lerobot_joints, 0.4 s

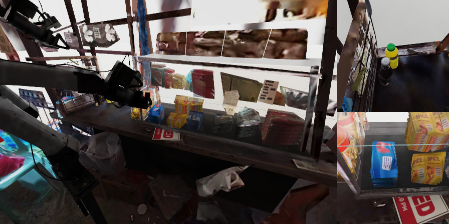R joints -27 62 47 -25 -31 -27, 322 -296 208, 81 16 -56, 23 -97 5, 92. L joints -13 70 108 -79 -17 -14, 266 219 418, 78 12 -62, 16 -99 1, 92. Camera -56 -716 469, 71 50 -50, 58 -82 -1
{"right_j1.pos": -26.9, "right_j2.pos": 62.3, "right_j3.pos": 47.1, "right_j4.pos": -25.1, "right_j5.pos": -31.0, "right_j6.pos": -27.3, "right_grip.pos": 100, "left_j1.pos": -12.6, "left_j2.pos": 69.7, "left_j3.pos": 108.4, "left_j4.pos": -78.8, "left_j5.pos": -16.7, "left_j6.pos": -14.4, "left_grip.pos": 100}

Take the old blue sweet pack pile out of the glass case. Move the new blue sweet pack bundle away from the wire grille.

{"right_j1.pos": -34.2, "right_j2.pos": 74.4, "right_j3.pos": 30.0, "right_j4.pos": 10.0, "right_j5.pos": -51.1, "right_j6.pos": -31.6, "right_grip.pos": 100, "left_j1.pos": 7.0, "left_j2.pos": 63.8, "left_j3.pos": 106.0, "left_j4.pos": -75.2, "left_j5.pos": -4.4, "left_j6.pos": -2.3, "left_grip.pos": 100}
